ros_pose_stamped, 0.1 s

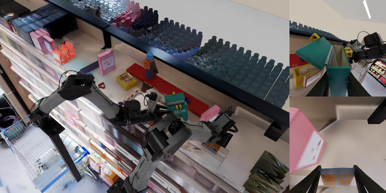R 478 -425 89, 66 0 -75, 0 -100 1, 77. L 383 -206 169, 79 -61 2, -57 -73 38, 36. Camera -190 -532 1023, 50 42 -75, 64 -77 0
right_pose: {position: {x: 0.4778, y: -0.4253, z: 0.0886}, orientation: {x: 0.936, y: 0.003, z: 0.353, w: 0.003}}
right_gripper: {position: 0.0772}
left_pose: {position: {x: 0.3834, y: -0.2057, z: 0.1689}, orientation: {x: 0.693, y: -0.096, z: 0.618, w: 0.357}}
left_gripper: {position: 0.0360}

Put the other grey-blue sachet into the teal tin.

right_pose: {position: {x: 0.4886, y: -0.4251, z: 0.1415}, orientation: {x: 0.928, y: 0.005, z: 0.372, w: 0.010}}
right_gripper: {position: 0.0718}
left_pose: {position: {x: 0.3794, y: -0.2102, z: 0.1544}, orientation: {x: 0.703, y: -0.107, z: 0.606, w: 0.355}}
left_gripper: {position: 0.0000}
